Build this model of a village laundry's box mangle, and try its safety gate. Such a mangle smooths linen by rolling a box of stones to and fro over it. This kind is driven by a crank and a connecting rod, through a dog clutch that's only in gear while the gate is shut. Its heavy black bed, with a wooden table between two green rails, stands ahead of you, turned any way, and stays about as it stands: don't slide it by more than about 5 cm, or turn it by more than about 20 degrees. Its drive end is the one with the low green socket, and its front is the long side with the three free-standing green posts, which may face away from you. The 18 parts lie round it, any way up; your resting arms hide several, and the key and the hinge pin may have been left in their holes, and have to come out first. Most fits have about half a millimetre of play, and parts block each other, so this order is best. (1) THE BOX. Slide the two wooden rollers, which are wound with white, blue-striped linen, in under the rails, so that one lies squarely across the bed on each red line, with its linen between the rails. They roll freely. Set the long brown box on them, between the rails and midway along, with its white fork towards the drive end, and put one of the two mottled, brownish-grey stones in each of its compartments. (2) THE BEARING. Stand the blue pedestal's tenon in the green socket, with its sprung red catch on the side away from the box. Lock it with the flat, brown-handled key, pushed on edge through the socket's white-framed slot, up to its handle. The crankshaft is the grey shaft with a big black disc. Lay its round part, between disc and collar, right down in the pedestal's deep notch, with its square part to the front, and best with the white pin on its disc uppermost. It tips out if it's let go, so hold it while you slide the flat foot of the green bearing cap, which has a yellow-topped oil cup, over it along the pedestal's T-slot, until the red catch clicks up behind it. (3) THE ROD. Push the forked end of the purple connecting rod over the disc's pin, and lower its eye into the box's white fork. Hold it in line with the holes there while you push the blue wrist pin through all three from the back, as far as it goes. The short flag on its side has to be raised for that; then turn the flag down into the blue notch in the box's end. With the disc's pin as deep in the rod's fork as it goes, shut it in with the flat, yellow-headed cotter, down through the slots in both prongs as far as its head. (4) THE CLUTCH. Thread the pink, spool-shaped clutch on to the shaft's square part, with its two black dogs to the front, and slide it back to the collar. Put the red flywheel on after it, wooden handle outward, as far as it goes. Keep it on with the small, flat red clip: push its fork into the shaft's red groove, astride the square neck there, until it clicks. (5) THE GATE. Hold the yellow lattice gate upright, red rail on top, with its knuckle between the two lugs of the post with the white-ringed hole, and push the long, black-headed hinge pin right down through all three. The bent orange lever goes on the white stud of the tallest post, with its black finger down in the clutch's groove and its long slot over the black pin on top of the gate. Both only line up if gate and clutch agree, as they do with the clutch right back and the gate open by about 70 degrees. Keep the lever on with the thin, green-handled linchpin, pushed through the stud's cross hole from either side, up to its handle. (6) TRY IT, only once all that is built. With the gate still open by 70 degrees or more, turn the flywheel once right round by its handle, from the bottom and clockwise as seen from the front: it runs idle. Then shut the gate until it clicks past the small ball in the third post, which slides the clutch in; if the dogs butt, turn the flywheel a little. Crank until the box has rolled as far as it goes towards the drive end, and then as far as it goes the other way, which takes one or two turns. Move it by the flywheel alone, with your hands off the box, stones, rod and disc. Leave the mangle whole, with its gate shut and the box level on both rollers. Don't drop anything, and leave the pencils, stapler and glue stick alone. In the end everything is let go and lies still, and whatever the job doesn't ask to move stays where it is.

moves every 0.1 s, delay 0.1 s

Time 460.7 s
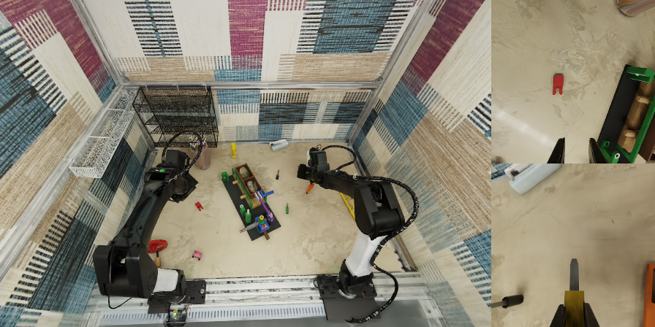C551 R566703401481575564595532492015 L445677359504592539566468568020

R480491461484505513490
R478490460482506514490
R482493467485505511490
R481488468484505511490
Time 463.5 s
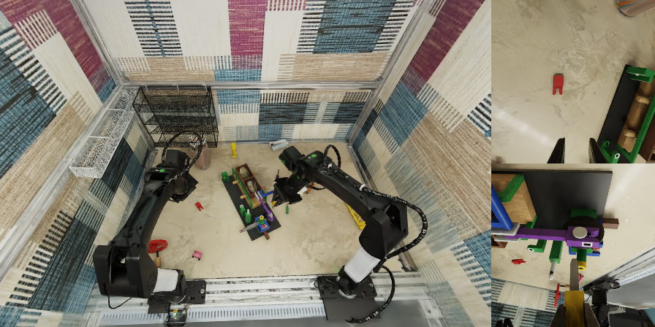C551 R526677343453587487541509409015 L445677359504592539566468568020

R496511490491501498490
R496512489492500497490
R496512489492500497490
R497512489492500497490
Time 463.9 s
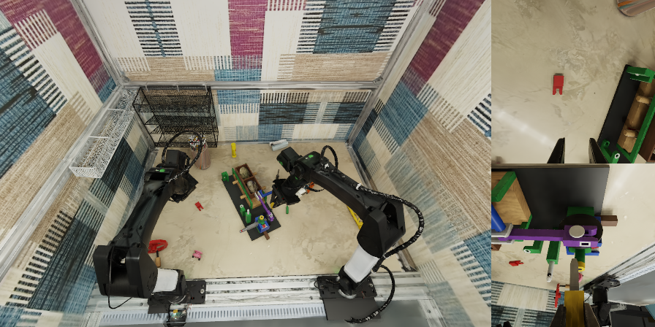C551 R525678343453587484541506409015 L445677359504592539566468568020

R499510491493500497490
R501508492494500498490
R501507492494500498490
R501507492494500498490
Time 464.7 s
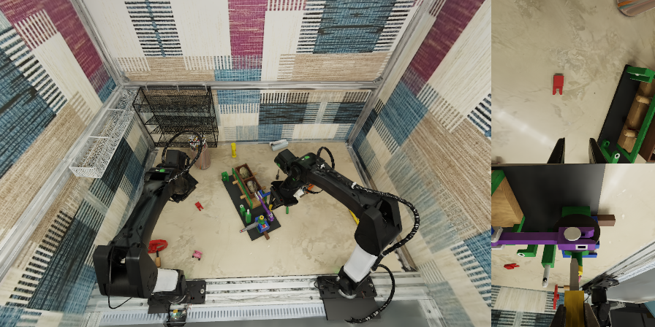C551 R524681341454587481541501409015 L445677359504592539566468568020

R502501497
hold
hold
hold
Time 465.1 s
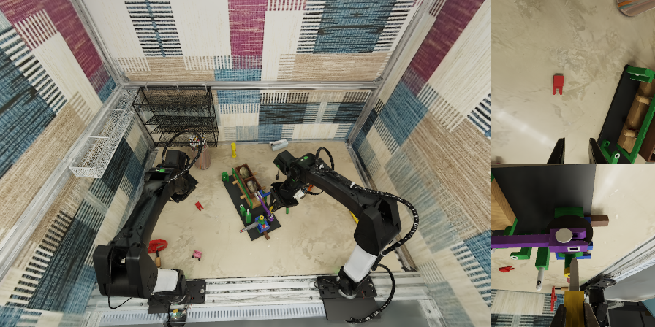C551 R525681340455587479541499409015 L445677359504592539566468568020

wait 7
R499500501
R499502502501500501490
R500504502
R502506502
R502505501
R501504500
R500502501
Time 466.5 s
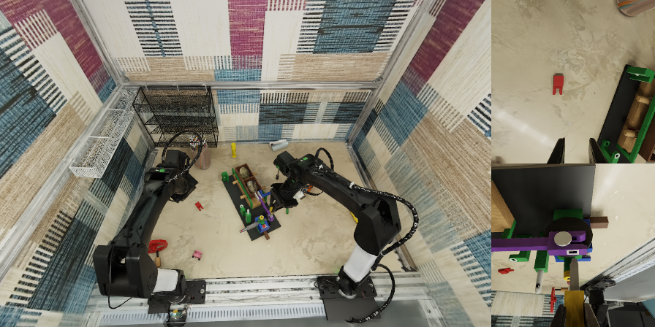C551 R525682340455587479541499409015 L445677359504592539566468568020

hold
R501502501
R501502500
hold
hold
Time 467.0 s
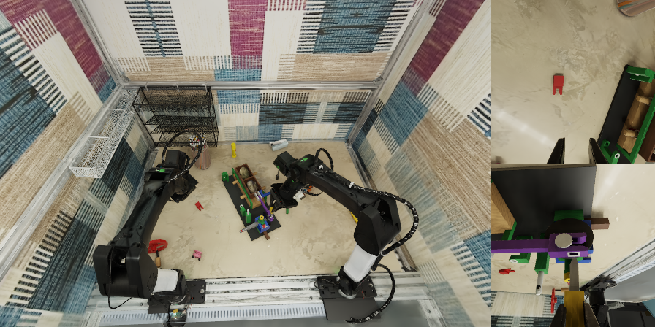C551 R525683340455587479541499409015 L445677359504592539566468568020

hold
R500498500
R500498500
R500498500
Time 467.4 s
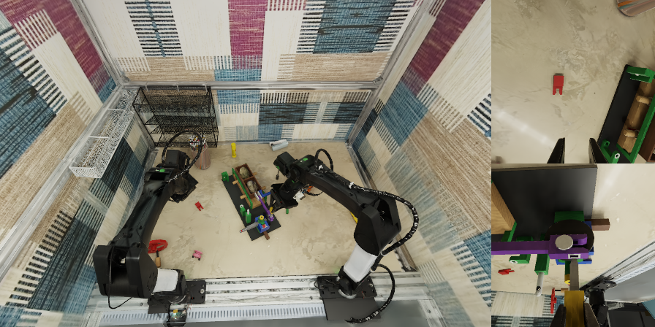C551 R525683340455587479541499409015 L445677359504592539566468568020

R500498500
R500500500
R499502501
R500504500
R501505500
R501504500
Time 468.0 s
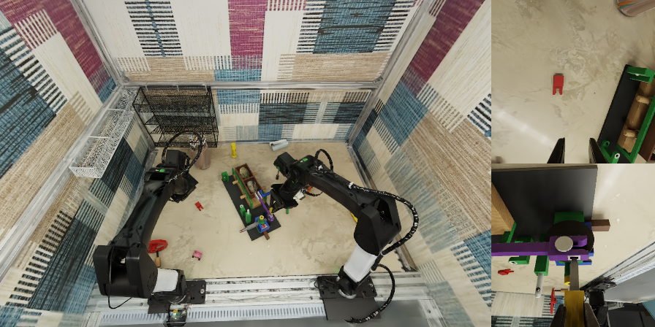C551 R525684340455587479541499409015 L445677359504592539566468568020

R500501500
hold
hold
hold
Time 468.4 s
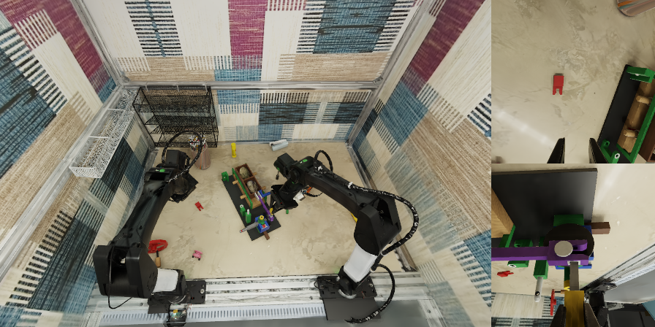C551 R525685340455587479541499409015 L445677359504592539566468568020

R500502500499500502490
R500505500498499504490
R500505500498498504490
R499503500499498503490
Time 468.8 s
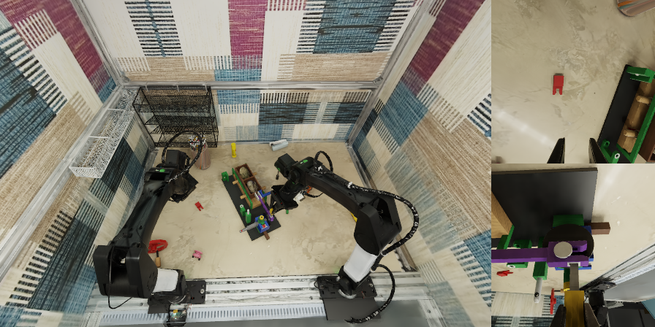C551 R525686341453585478541499409015 L445677359504592539566468568020

R498501500
R499502499
R499502499
R499502500
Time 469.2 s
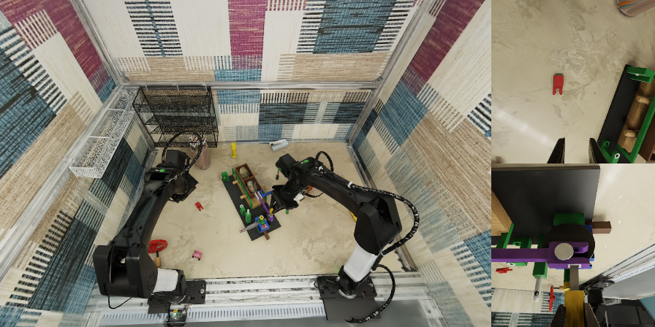C551 R525686340452585477543500410015 L445677359504592539566468568020

hold
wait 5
R499505501
R498508503501500500490
R497510502
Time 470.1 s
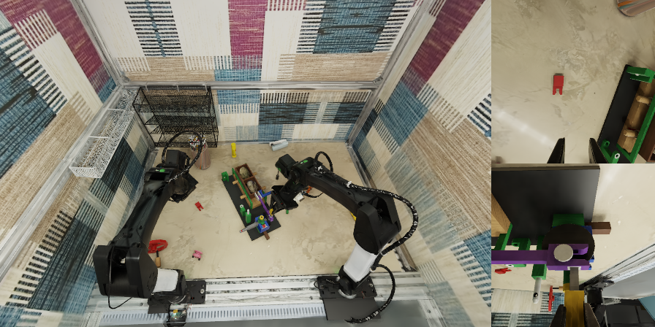C551 R525687341452585477543499410015 L445677359504592539566468568020

R498512500
R498510499
R500510499
R500510498499500499490
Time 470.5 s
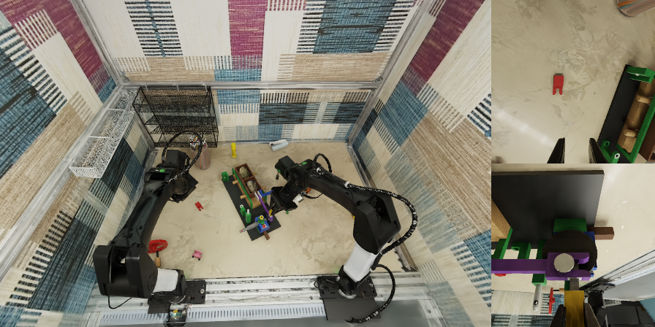C551 R525689341452584477543500410015 L445677359504592539566468568020

R501510497
R500507497
R500506498
R500504498
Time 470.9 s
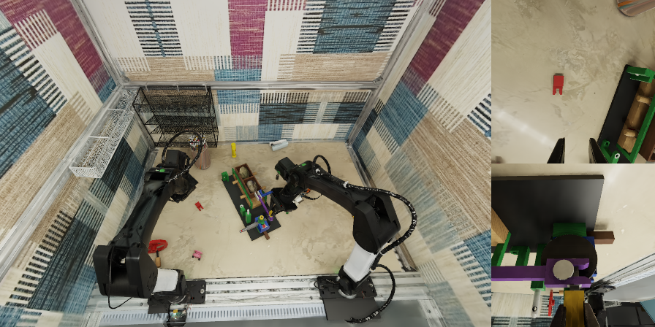C551 R525691341452585477543500410015 L445677359504592539566468568020

R500503498
R500503498
R500503498
R500502498
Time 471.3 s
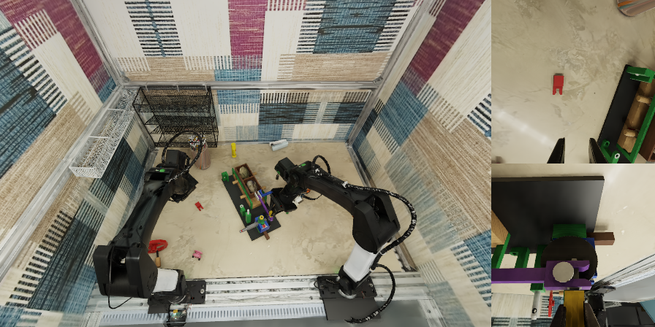C551 R525692341452585477543500410015 L445677359504592539566468568020

R500501498
hold
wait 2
R500500499499500500514
R500500499499500500514
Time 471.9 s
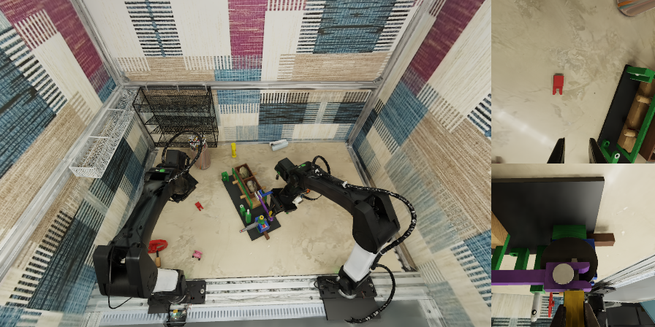C551 R525692341452585477543500410016 L445677359504592539566468568020

R500500499499500500513
hold
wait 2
R507493501
R513487501499500499500
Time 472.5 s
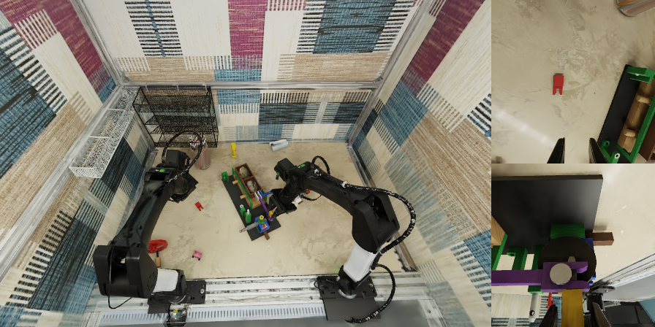C551 R525692340452584476543498410028 L445677359504592539566468568020

R513481506
R511474512503501501500
R507479511504500502500
R504487506503499501500
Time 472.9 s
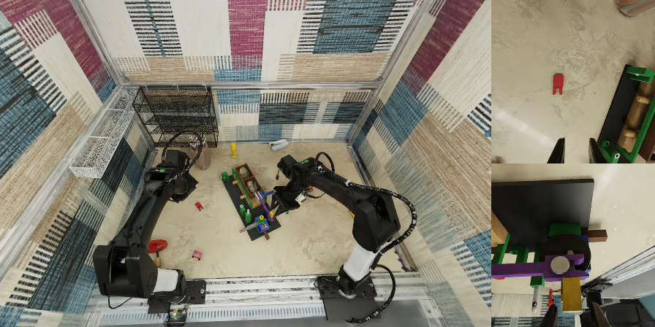C551 R528688342452585476542497409028 L445677359504592539566468568020

R503492502
R501492504503499501500
R501492505503500501500
R500492505503500502500
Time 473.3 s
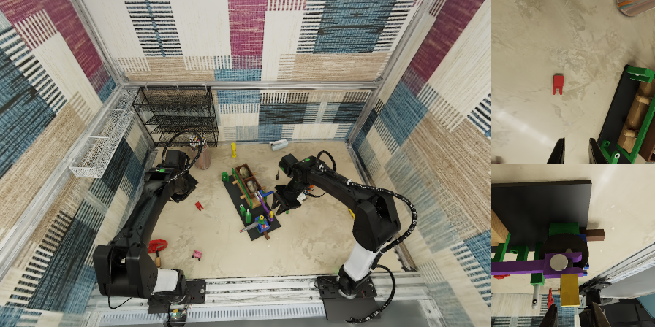C551 R528687341453585474543496410028 L445677359504592539566468568020

R500493505503500501500
R501495503
R500496502
R501497501
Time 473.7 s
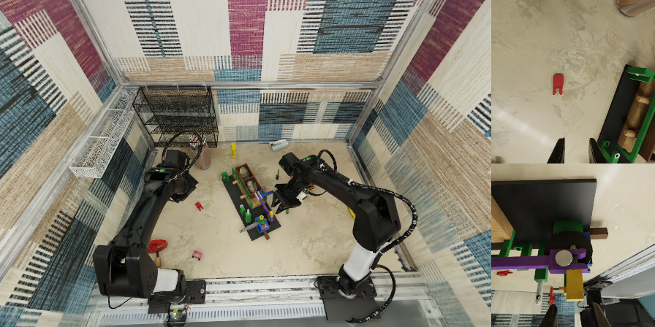C551 R528686342452585476543498410028 L445677359504592539566468568020

R501497501
R501497501
R501498501
hold
hold
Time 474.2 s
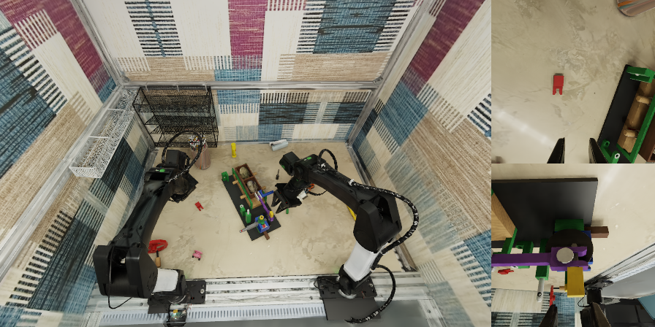C551 R528685342452584476543499410028 L445677359504592539566468568020

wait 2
R497499497504493500510
R493497495508485499510
R489494493511480499506
R485492492512476499500
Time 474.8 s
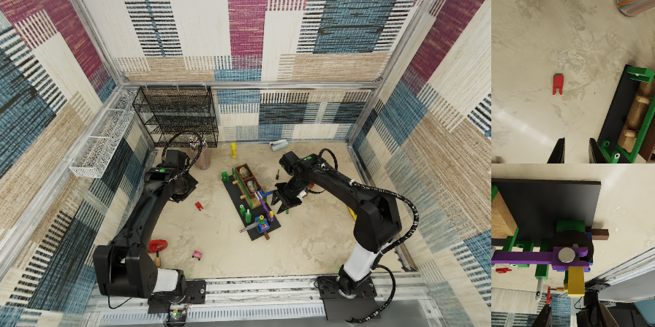C551 R527684342454586478551505414038 L445677359504592539566468568020

R485494490511476499500
R486496491511476499500
R486500490510476498500
R486501490510475498500
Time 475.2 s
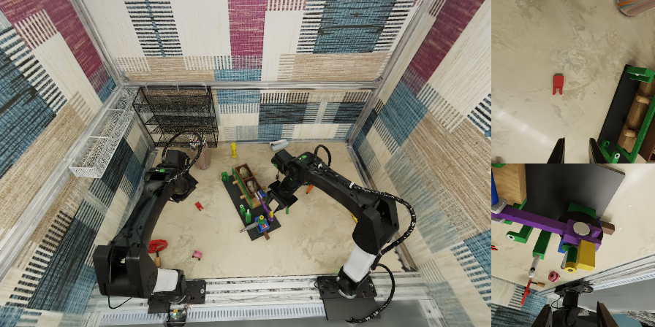C551 R523679340458589480569517430038 L445677359504592539566468568020

R485501491510475497500
R485502491510475497500
R485502491510475497500
R485502490510475497500
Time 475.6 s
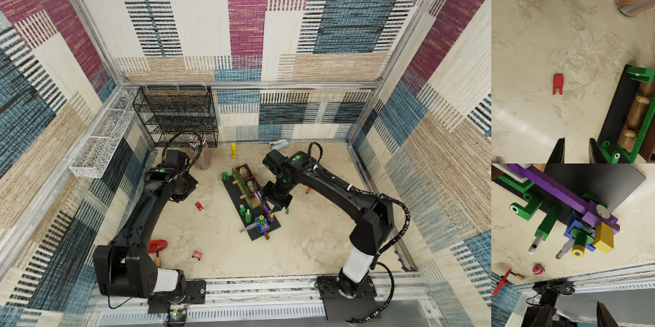C551 R518676337463591481584524451038 L445677359504592539566468568020

R485502490510475498500
R485501490510475498500
R484502490510475498500
R483502491510475498500
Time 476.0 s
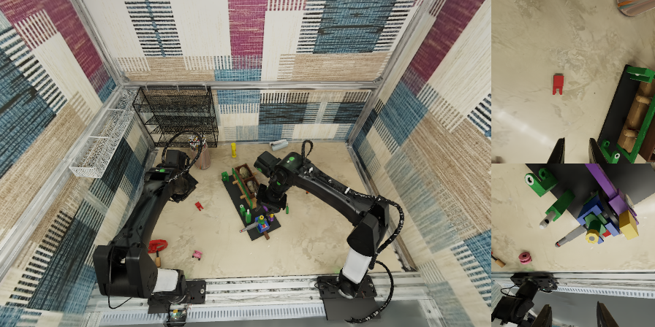C551 R514672333467593483593528476038 L445677359504592539566468568020

R481504492510475498500
R480506493510475498500
R476509494511475498500
R473512494511475498500
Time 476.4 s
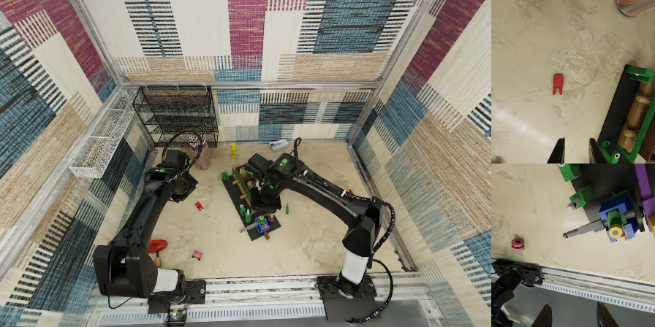C551 R509670331470594486595530499038 L445677359504592539566468568020

R468517495511475498500
R465520497511475499500
R462524498512475499500
R459525498512475500500
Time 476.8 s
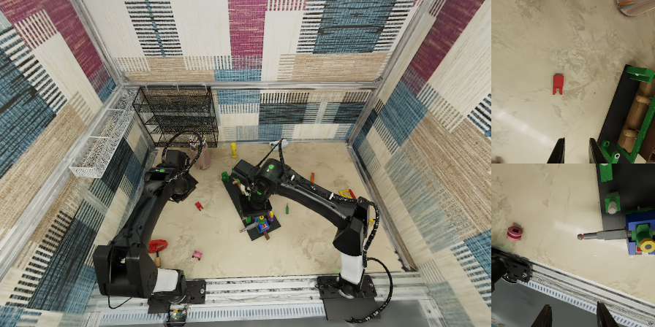C551 R500673329474596489592528529038 L445677359504592539566468568020

R456527497513475501500
R454528496512475501500
R454529494512475501500
R453530493513475501500
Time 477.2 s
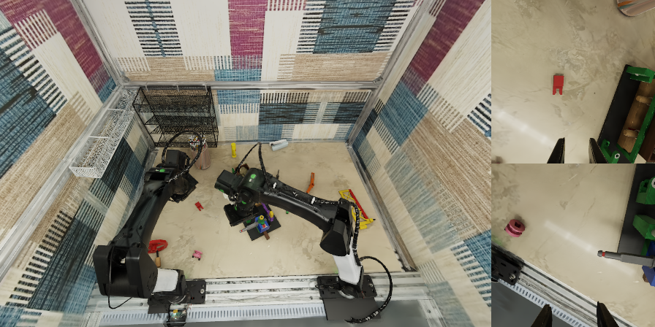C551 R488679326477597493581523553038 L445677359504592539566468568020

R454531490513475501500
R454532488513475501500
R454532486512475502500
R455533485512476502500
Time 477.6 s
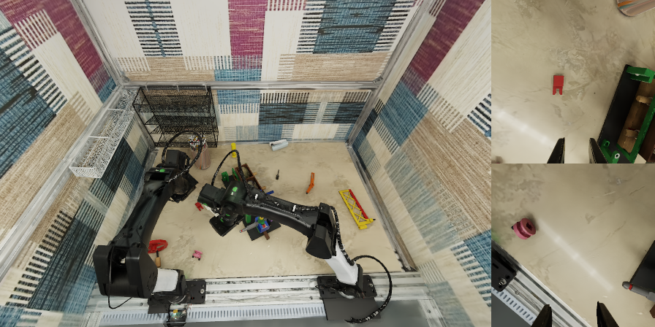C551 R477686322478597498565516574038 L445677359504592539566468568020

R467526490509483502500
R467527488509483502500
R467527487509482501500
R469525489508485501500
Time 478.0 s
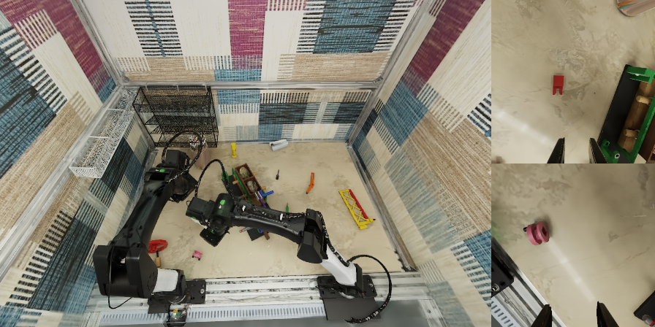C551 R469690318477597502550510586038 L445677359504592539566468568020

R471528485507485501500
R476527485506487500500
R476524487506489501500
R477524488506490501500
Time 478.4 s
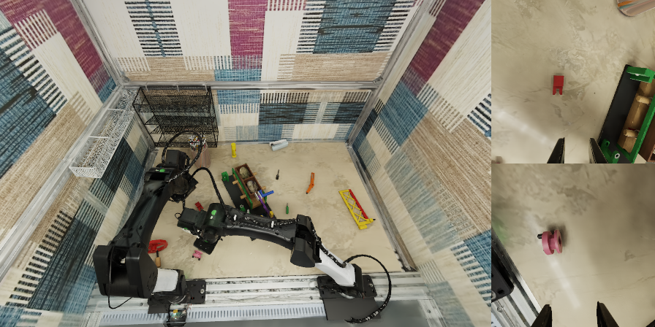C551 R463695314477597504538505592038 L445677359504592539566468568020

R481522491504492501500
R483520492503494501500
R484519493502496501500
R485519492502496501500
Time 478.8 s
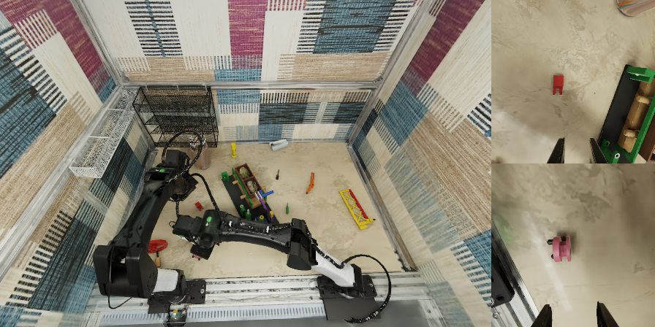C551 R460697312476597506532502595038 L445677359504592539566468568020

R485520490502496501500
R486521489501496500500
R486521489501496500500
R488520492
